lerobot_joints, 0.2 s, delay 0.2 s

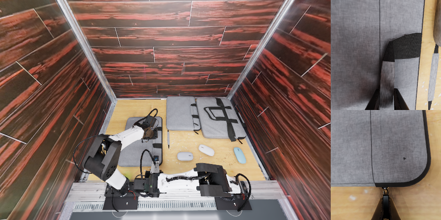R joints 90 127 89 -42 31 91, 86 139 16, 51 14 -85, -2 -99 -17, 10. L joints -25 96 55 -28 2 -28, 317 149 44, 29 -19 -94, 2 -98 20, 18. Camera -46 59 801, 63 0 -78, -1 -100 -1
{"right_j1.pos": 90.0, "right_j2.pos": 127.3, "right_j3.pos": 89.0, "right_j4.pos": -41.9, "right_j5.pos": 30.9, "right_j6.pos": 90.6, "right_grip.pos": 10, "left_j1.pos": -25.5, "left_j2.pos": 96.1, "left_j3.pos": 54.7, "left_j4.pos": -27.7, "left_j5.pos": 2.5, "left_j6.pos": -28.4, "left_grip.pos": 19}

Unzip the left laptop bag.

{"right_j1.pos": 90.1, "right_j2.pos": 126.5, "right_j3.pos": 88.1, "right_j4.pos": -41.7, "right_j5.pos": 30.5, "right_j6.pos": 91.5, "right_grip.pos": 0, "left_j1.pos": -25.4, "left_j2.pos": 96.4, "left_j3.pos": 53.2, "left_j4.pos": -27.5, "left_j5.pos": 2.5, "left_j6.pos": -28.9, "left_grip.pos": 0}
